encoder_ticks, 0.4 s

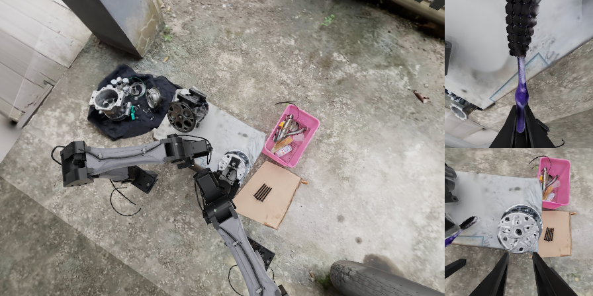R joints 60 85 66 -51 28 50, 222 -66 390, 54 3 -84, 9 -100 2, 39. L joints -46 92 65 -65 -4 -4, 198 133 327, 4 9 -99, -67 -74 -10, 13. Camera 188 -55 1119, 15 9 -98, 52 -86 0
2735,3013,2794,1467,2363,2619,39,1528,3093,2785,1313,1998,2008,13

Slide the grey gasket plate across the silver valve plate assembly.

2762,2976,2819,1417,2449,2684,40,1506,3225,2940,1265,2000,1837,0
